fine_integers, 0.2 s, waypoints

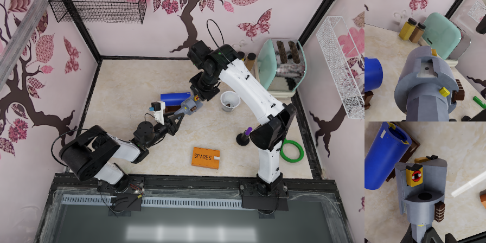R 313 -20 240, 13 22 -97, -70 -67 -24, 27. L 275 59 153, 71 -70 -6, -56 -62 55, 34. Camera -130 20 875, 46 3 -89, 3 -100 -2
31296,-2009,23968,-26629,11184,-461,2701,27456,5927,15349,18091,-1787,13344,3378

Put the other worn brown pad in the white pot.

30652,-426,22768,-26667,11789,-552,2720,27656,5932,15349,17576,-68,11898,0
